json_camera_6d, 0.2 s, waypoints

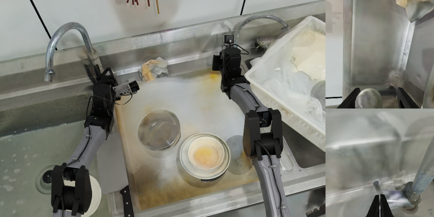R 250 -231 1150, 4 -64 77, 100 0 -4, 4. L -200 -127 1086, 0 -76 65, 18 63 75, 57. Camera 988, -2 -54 -84
{"right": {"position": [0.250, -0.231, 1.150], "rotation": [-0.024, -0.770, -0.638, 0.999, 0.005, -0.043], "gripper": 0.004}, "left": {"position": [-0.200, -0.127, 1.086], "rotation": [0.984, -0.116, -0.139, 0.181, 0.635, 0.751], "gripper": 0.057}}

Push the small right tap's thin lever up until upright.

{"right": {"position": [0.250, -0.234, 1.148], "rotation": [-0.021, -0.755, -0.656, 0.999, 0.006, -0.039], "gripper": 0.004}, "left": {"position": [-0.201, -0.102, 1.107], "rotation": [0.984, -0.118, -0.136, 0.180, 0.655, 0.734], "gripper": 0.056}}
